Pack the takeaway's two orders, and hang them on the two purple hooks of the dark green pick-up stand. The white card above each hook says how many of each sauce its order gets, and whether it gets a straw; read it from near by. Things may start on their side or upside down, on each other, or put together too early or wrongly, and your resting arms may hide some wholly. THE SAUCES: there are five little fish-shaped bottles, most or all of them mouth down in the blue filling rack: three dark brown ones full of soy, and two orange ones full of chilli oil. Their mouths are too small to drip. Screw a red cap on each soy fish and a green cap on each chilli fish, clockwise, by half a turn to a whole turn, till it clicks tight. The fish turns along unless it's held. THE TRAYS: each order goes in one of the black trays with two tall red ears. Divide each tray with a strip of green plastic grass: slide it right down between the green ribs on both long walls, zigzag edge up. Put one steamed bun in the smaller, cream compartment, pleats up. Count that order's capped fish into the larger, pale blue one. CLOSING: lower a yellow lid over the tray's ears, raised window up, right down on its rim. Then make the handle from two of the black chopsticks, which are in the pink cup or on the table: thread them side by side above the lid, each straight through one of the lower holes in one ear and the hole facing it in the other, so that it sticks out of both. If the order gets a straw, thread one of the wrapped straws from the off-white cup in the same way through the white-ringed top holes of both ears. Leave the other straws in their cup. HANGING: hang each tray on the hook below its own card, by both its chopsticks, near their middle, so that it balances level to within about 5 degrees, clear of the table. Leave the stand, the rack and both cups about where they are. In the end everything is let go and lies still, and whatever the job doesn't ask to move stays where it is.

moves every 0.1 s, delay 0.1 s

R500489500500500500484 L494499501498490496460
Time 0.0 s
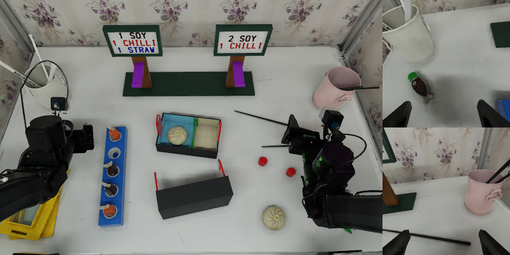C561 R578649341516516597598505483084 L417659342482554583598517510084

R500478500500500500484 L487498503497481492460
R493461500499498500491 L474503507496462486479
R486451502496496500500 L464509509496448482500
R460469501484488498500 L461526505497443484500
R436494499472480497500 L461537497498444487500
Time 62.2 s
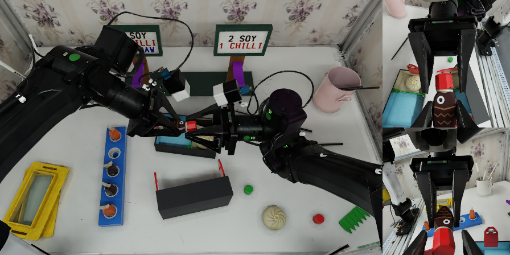C561 R498620318400499503503523597039 L493620317578561485497480402028

R500500500500500500490
R500500500500500500490
R500500500500500500490
R500500500500500500490
R500500500500500500490
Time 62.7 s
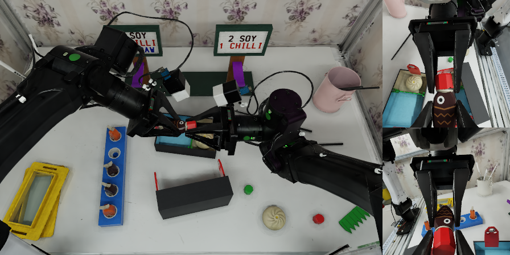C561 R498620317400499502502524597023 L493620317578561485497480402028

R501500500500500500490
R500500500500500500495
R500500500500500500495
R500500500489500500495
R499500500479500500505
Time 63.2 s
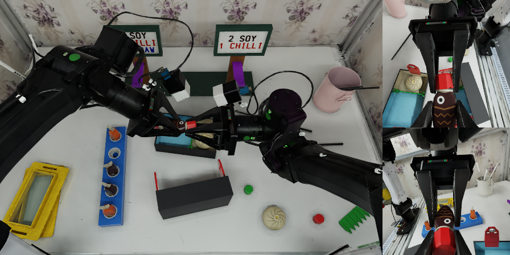C561 R498620317400499502502524597022 L493620317578561485497480402028

R497499500459500500500
R496500499442500500500
R495500499430499500500
R496500499423500500500
R496500500418500499500 L500501500503502500500
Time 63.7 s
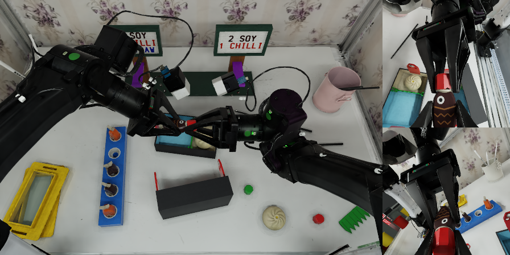C561 R498619318400499503501572570022 L493620317578561485499477403028

R495501499416500499500 L500501500503502500500
R496500500416500499500 L500500500503502500500
R496500499417499499500 L499500500503502499500
R497500499429499499500 L500500501504502499500
R497500500441500499500 L500500502504502499500
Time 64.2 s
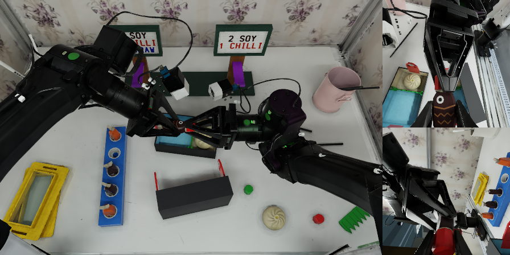C561 R497619318400500502500600493023 L493620317578561485498478403028

R497500500459501499500 L501500501503501499500
R497501500473501499500
R497500500483501499500
R497499500489501499500
R497499499492500500500
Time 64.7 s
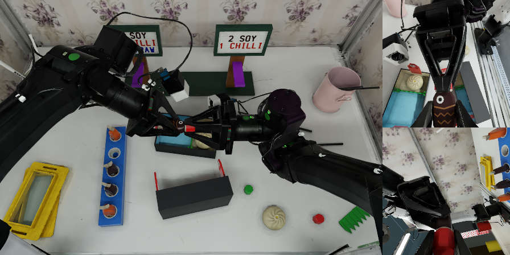C561 R497619318400501503500593464022 L493621317577561485496481402028

R497498499493500500500 L500498500
R498498499494500500500 L500497500
R498498499496500500500 L500497500
R498497499 L501497500
R498497499 L501497500
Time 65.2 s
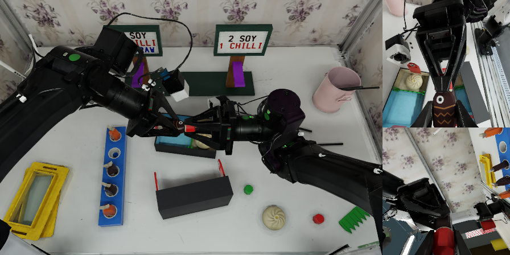C561 R497620318400501503500591458022 L493621317577561485498479402028

R498497499 L501497500
R499497499 L501497500
R499498499 L501497500
R499498499 L502498500
R500498499 L502498500
R500499499501500500516 L502498500
